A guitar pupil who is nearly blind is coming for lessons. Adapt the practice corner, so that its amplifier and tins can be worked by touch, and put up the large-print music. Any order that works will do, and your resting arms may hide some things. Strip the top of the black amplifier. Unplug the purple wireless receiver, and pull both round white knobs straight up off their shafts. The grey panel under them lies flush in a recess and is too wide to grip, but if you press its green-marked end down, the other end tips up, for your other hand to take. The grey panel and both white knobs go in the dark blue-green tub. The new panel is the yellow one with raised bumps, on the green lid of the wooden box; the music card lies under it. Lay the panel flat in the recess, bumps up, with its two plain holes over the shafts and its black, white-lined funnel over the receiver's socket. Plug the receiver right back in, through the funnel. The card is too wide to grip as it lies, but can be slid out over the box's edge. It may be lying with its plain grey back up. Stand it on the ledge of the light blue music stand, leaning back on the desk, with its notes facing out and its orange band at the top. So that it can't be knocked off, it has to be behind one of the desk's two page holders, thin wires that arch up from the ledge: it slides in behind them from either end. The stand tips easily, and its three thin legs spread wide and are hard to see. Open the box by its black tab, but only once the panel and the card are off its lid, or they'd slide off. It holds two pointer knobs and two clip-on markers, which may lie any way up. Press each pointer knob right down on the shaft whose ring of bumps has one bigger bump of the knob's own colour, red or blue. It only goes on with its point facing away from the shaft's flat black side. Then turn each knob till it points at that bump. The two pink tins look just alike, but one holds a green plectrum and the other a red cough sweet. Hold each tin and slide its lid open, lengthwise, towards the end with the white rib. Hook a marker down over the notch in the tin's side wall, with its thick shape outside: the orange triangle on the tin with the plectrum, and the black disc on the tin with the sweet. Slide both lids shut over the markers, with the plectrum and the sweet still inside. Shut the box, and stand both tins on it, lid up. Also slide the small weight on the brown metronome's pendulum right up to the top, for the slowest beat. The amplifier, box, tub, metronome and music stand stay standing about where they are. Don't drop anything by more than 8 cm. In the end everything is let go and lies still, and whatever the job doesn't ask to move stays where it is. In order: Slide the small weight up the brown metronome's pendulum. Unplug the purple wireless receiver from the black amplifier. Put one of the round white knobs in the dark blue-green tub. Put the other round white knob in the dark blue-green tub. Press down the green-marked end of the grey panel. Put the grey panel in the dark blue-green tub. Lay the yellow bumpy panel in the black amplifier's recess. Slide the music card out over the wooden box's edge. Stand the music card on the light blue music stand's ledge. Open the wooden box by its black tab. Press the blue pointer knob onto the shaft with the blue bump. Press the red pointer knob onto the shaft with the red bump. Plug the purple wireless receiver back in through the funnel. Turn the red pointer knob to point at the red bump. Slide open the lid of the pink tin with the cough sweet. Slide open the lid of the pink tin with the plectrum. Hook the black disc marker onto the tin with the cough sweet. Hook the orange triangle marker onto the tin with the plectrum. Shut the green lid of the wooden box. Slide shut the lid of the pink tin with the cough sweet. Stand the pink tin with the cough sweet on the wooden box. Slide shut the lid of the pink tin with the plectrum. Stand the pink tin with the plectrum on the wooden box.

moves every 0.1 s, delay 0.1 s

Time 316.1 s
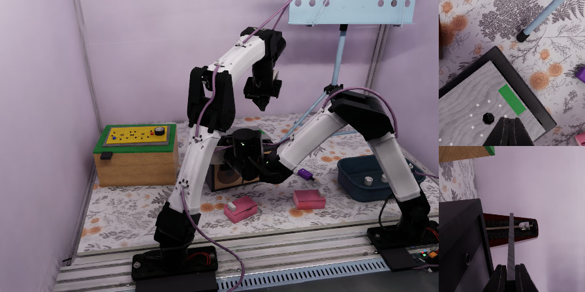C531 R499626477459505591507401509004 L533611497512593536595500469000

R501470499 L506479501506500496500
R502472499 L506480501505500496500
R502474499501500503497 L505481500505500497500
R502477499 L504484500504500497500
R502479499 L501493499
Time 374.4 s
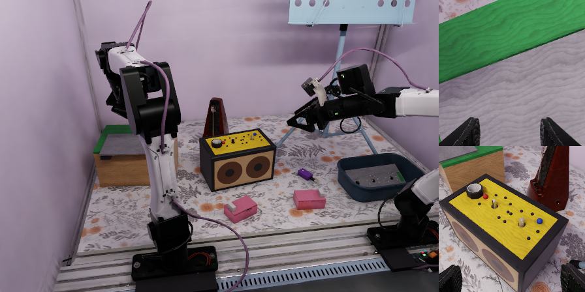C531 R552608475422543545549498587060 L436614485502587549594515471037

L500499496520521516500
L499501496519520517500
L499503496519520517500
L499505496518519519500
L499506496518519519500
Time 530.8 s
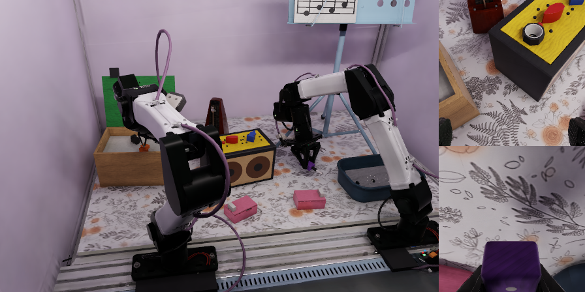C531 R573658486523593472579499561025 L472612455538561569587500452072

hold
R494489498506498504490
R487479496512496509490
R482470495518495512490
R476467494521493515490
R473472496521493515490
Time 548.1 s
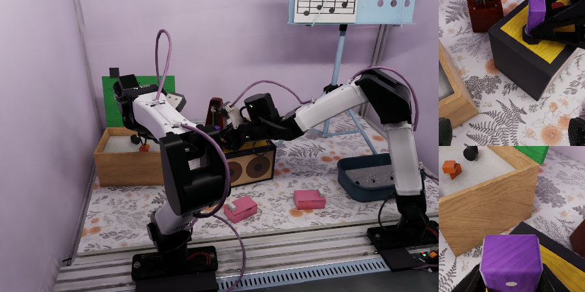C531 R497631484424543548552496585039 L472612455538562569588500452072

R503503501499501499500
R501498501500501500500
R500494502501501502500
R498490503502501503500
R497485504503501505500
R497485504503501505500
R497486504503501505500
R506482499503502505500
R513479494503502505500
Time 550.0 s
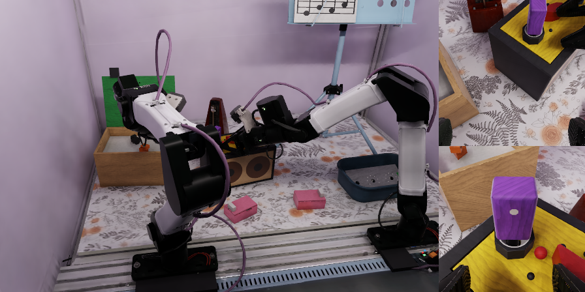C531 R506630479424545547551496586049 L472612455538562569588500452072

R505477496502501504500
R503478498502501504500
R501480498502501504500
R501481498502501504500
R501480498502501504500
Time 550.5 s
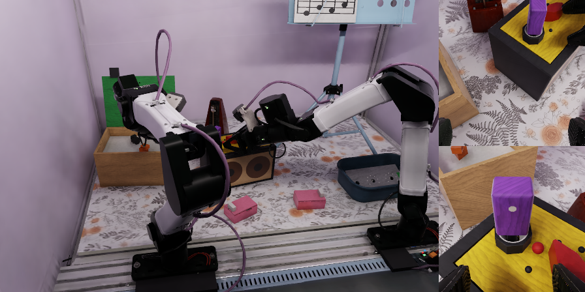C531 R507629478424545547551496586049 L472612455538562569588500452072

R500479499502501504500
R500480499502501504500
R499485499502501503500
R498493499
R498498499
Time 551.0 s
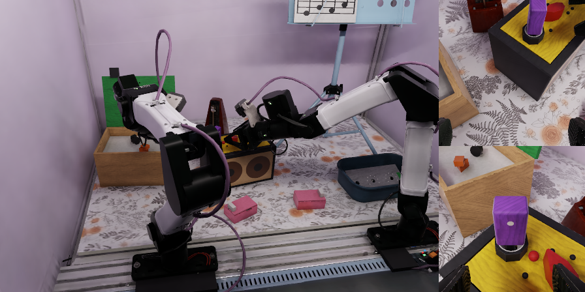C531 R508624478423541549552496585049 L472612455538562569588500452072

hold
hold
hold
hold
hold
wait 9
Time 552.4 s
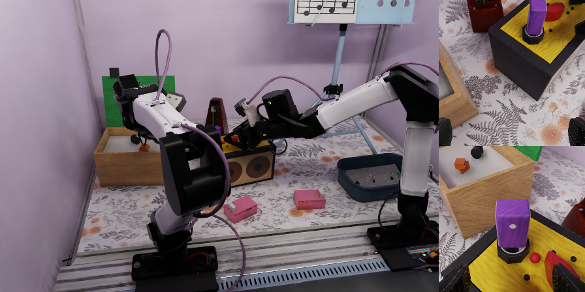C531 R507624478423541549552496585049 L472612455538562569588500452072

hold
hold
R501503504499497493487
R503505507499494486487
R505507510498491480491
R510514511497488474500
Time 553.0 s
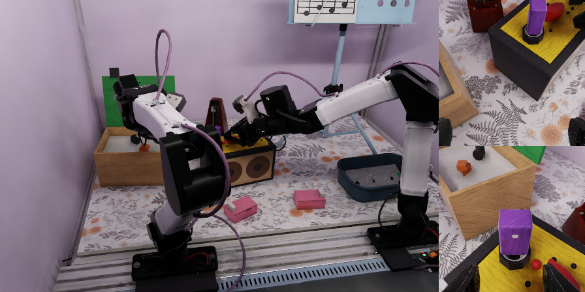C531 R506621478423543548551495586037 L472612455538562569588500452072

R515524511494487471500
R517531508492485469500
R518533505490484469500
R520533503489482469500
R521530501487482472500
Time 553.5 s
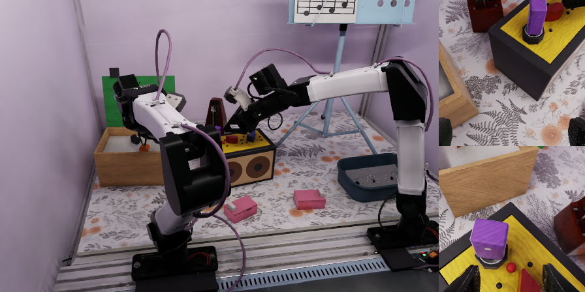C531 R506620485432563537537486592037 L472612455538562569588500452072

R522528499487483475500
R522527496487485478500
R521525495487486481500
R520523495486486482500
R519520497486487484500
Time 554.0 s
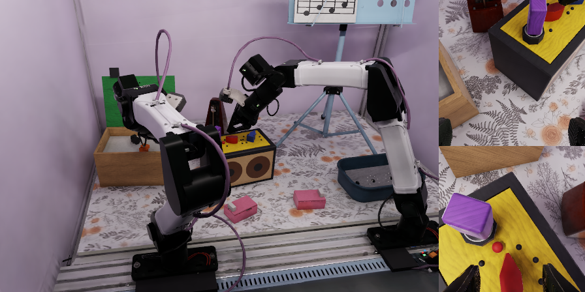C531 R509623489443579521521489597037 L472612455538562569588500452072

R518518496487489486500
R518518492489492489500
R517516489491494492500
R514513489493495494500
R511510492495496496500
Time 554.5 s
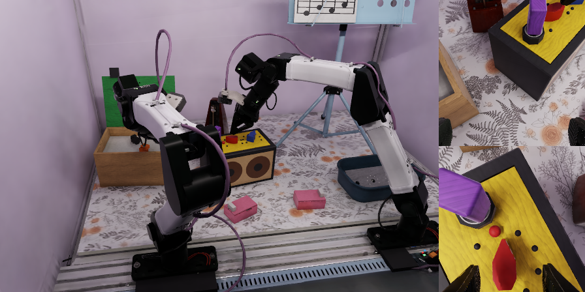C531 R511626490451586511513494599037 L472612455538562569588500452072

R509509494495497497500
R508508496496497498500
R506507498497499498500
R504506499
R502506498
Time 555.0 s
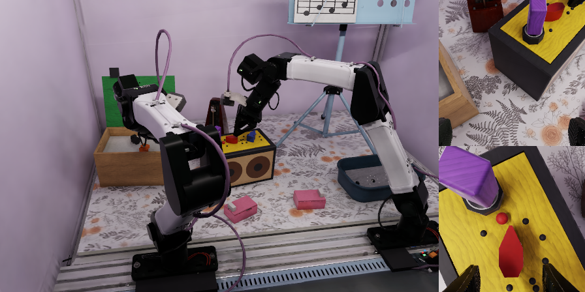C531 R513627488452588507510498600037 L472612455538562569588500452072

R500505498
R500504499
R500503500
R499502500
R499502500
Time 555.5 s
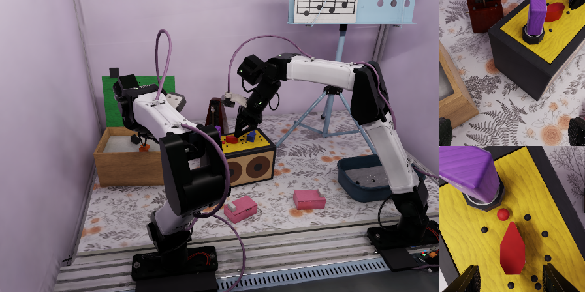C531 R514628488453588506509498600037 L472612455538562569588500452072

hold
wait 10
R498503501
R496507501
R494510502
R495511503
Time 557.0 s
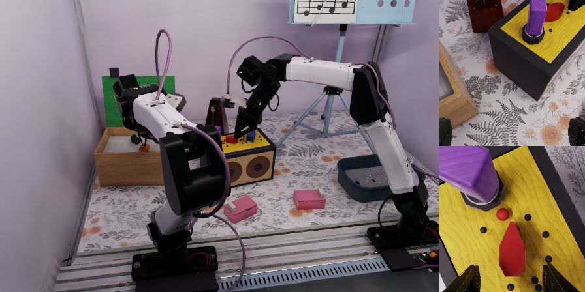C531 R513628488453588506509498600037 L472612455538562569588500452072

R495513502
R495513501
R495512500
R494513500
R495512500500501501500
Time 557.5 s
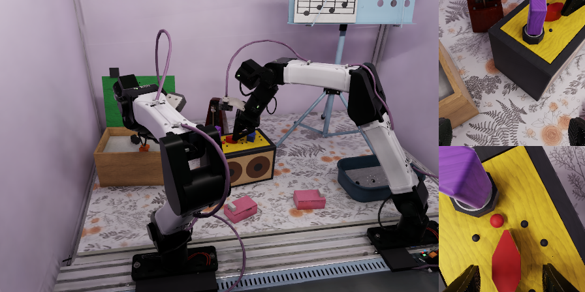C531 R512631489453588506509498600037 L472612455538562569588500452072

R495510499
R496507498
R496502499
R496501499
R497502498
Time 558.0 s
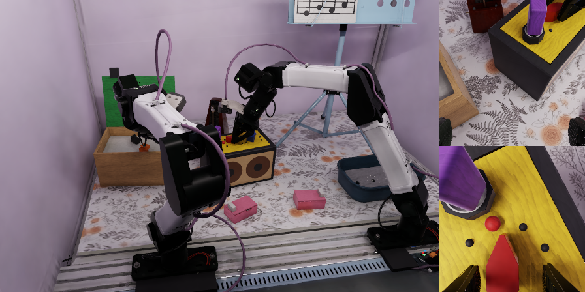C531 R511634490453588506510498599037 L472612455538562569588500452072

R498502497
R499502497
R498499497
R499497499
R499497500
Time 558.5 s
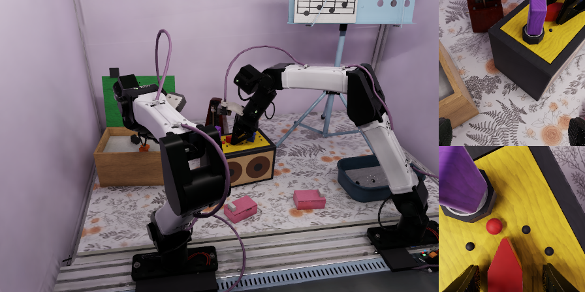C531 R511635489453588506511499599037 L472612455538562569588500452072

R500497501
R500497501
R500497501
R500497501
R500497501
R500497501
R500497501
R500497501
R500497500
R500497500
R500497500
R500497500
R500498500
R500498500
R500498500
R500498500500500500476
R500498500500500500476
R500498500500500500485
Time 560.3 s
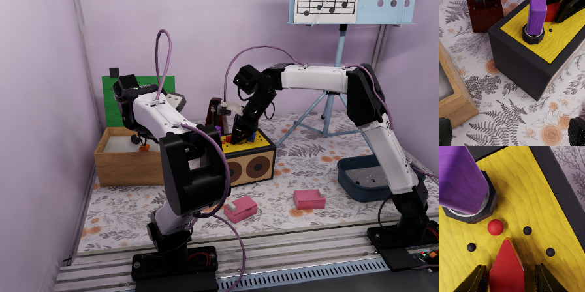C531 R511635489453588506510499599023 L472612455538562569588500452072

R500498502501501500495
R500499502501501500495
R500499502501501500495
R500500502501497500505
R500500501501493500500
R500501501501489500500
R500503500500486500500
R499508499499484499500
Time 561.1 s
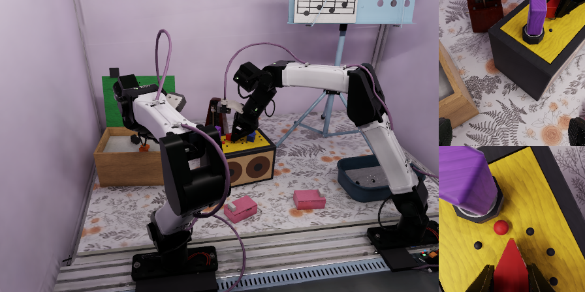C531 R510632489452588506506496600018 L472612455538562569588500452072

R500515497496483498500
R504520496495483497500
R506521494494483496500
R506519493494486497500
R504516493494490498500
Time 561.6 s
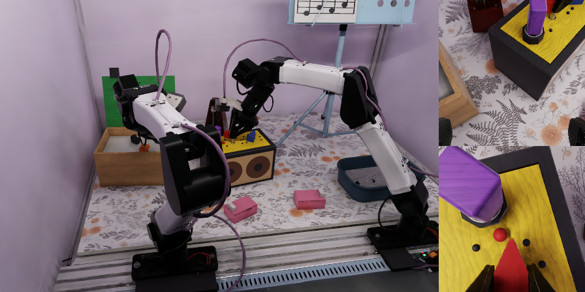C531 R509631490451587501490493599018 L472612455538562569588500452072

R504516493494493498500
R504516494494495498500
R503515495494496498500
R503516496494497498500
R503514497495498498500
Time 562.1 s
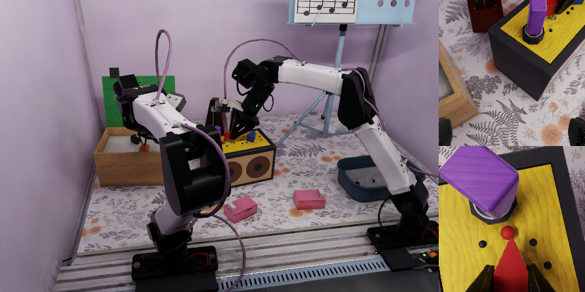C531 R509631489451587497484495599018 L472612455538562569588500452072

R503513497496499498500
R503513497497499498500
R503513497497500497500
R503513497497500497500
R503512497498500497500
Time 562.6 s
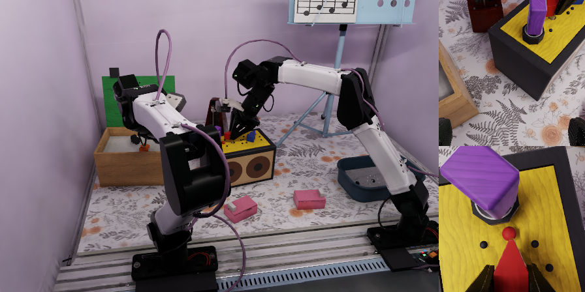C531 R509631489450587495483496599018 L472612455538562569588500452072

R503512498498500497500
R503512498498500497500
R504512499499500496500
R504512499499501496500
R504512499499501496500
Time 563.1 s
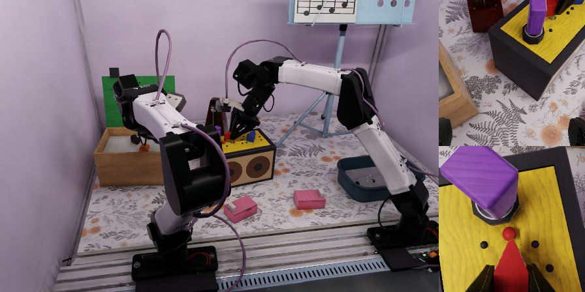C531 R509631489449586493483497599018 L472612455538562569588500452072

R503506500499500497500
R502501500500500498500
R501496500500501499500
R500491500
R501492500500504499500
R502492500500506499500
R502493500501509499500
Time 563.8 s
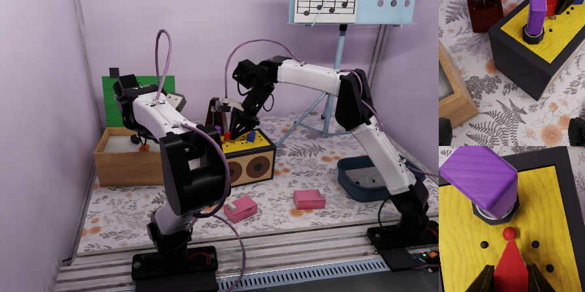C531 R509631489450586493483499599018 L472612455538562569588500452072

R503493500501511499500
R504494500501512498500
R504494500502512497500
R504494499502510497500
R504494499502508497500
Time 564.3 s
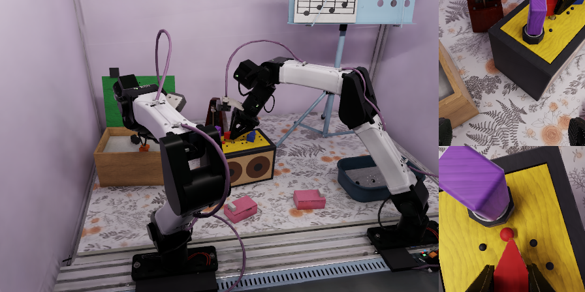C531 R509631489449586495491501600018 L472612455538562569588500452072

R504494499502506497500
R504494499503505497500
R504494499503504497500
R504494499503503498500
R504494499502502498500
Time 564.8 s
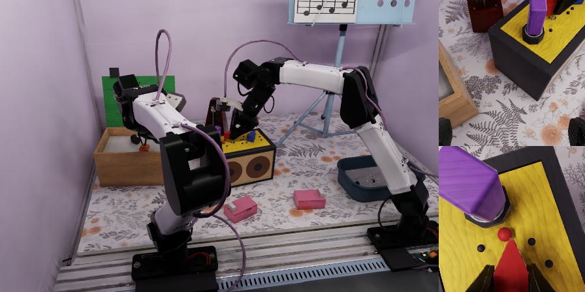C531 R509631489450587498495499600018 L472612455538562569588500452072

R504495499
R502495499
R501494499
R499493500
R499492501
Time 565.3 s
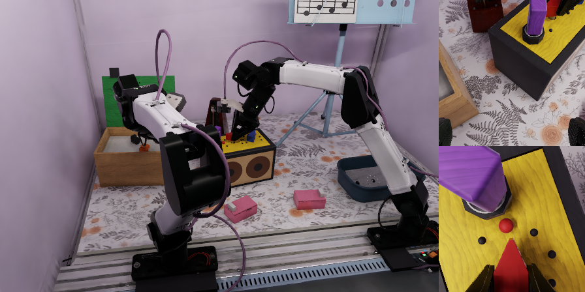C531 R511632489453588500497499600018 L472612455538562569588500452072

R498492501
R498493501
R499493501
R498493501
R499493501
R499493501
R498493501
R498494500
R497496501
R496496502
R495496502501499503500
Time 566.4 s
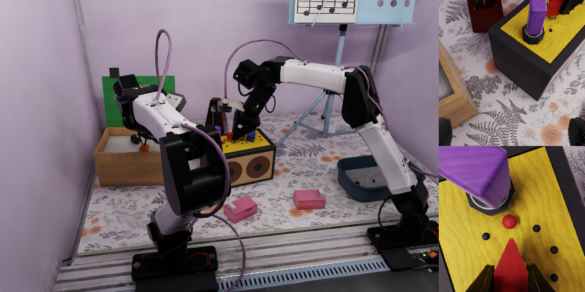C531 R512631488454589500497499600018 L472612455538562569588500452072

R495496502501499503500
R495497501
R496497502
R497498502
R498498502
R498499501
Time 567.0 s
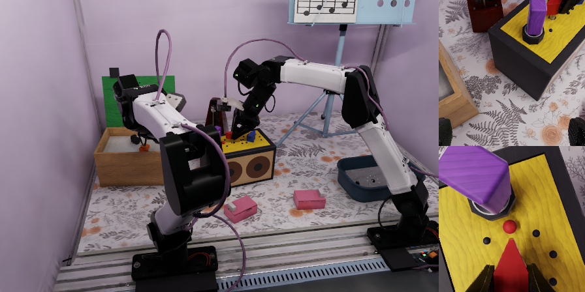C531 R511631488452588499496499600018 L472612455538562569588500452072

hold
hold
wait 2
R501503500
R500505500499500499500
R500507500
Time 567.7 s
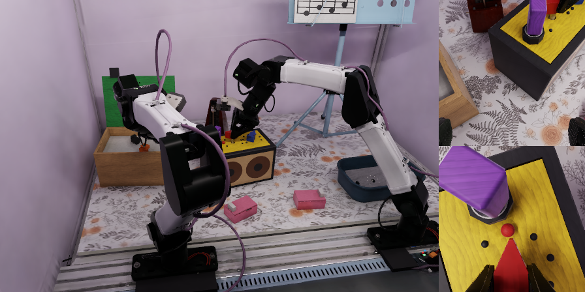C531 R510630488451587500496498600018 L472612455538562569588500452072

R501509499498500498500
R502509500
R503509500
R504509500
R505509501
R506510501498501498500
R507510502498501498500
R505511501498501497500
R503513499498501497500
R502515498498501498500
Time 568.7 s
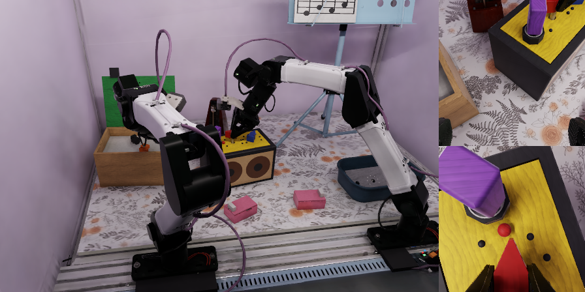C531 R510630489451587500496498600018 L472612455538562569588500452072

R501518498
R502521498499501498500
R502520498
R503520498499501498500
R504523499498501498500
